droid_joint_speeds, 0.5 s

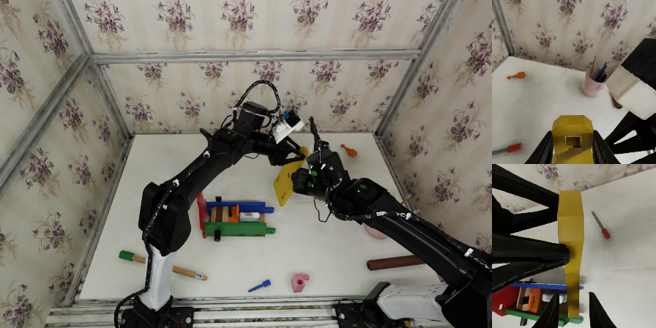R joints 36 74 66 -33 13 40, 323 -108 243, 73 26 -63, 2 -93 -36, 28. L joints -34 118 114 -29 48 15, 379 -108 291, 4 -93 -38, -98 -12 18, 38. Camera -149 59 875, 64 -2 -77, -2 -100 0

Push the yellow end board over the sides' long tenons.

[-0.02, 0.07, -0.01, 0.09, -0.02, -0.02, 0.70, 0.00, 0.00, 0.00, 0.00, 0.00, 0.00, 0.74]
